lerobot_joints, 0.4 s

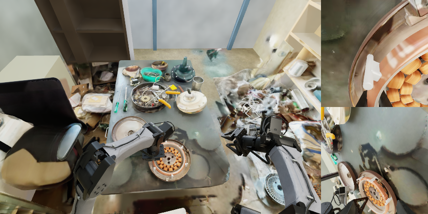R joints -21 72 60 -53 -37 37, 299 -310 187, 53 46 -72, -55 -46 -70, 51. L joints -46 120 96 -66 1 -50, 277 27 51, -2 2 -100, 7 -100 -2, 13. Camera -43 16 825, 65 -4 -76, -4 -100 2
{"right_j1.pos": -20.9, "right_j2.pos": 72.2, "right_j3.pos": 60.2, "right_j4.pos": -52.8, "right_j5.pos": -37.4, "right_j6.pos": 37.3, "right_grip.pos": 56, "left_j1.pos": -45.9, "left_j2.pos": 120.2, "left_j3.pos": 95.7, "left_j4.pos": -66.0, "left_j5.pos": 0.6, "left_j6.pos": -50.1, "left_grip.pos": 14}

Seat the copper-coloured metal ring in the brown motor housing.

{"right_j1.pos": -20.9, "right_j2.pos": 72.2, "right_j3.pos": 60.2, "right_j4.pos": -52.8, "right_j5.pos": -37.4, "right_j6.pos": 37.3, "right_grip.pos": 56, "left_j1.pos": -45.8, "left_j2.pos": 120.3, "left_j3.pos": 96.0, "left_j4.pos": -66.0, "left_j5.pos": 0.9, "left_j6.pos": -50.0, "left_grip.pos": 36}
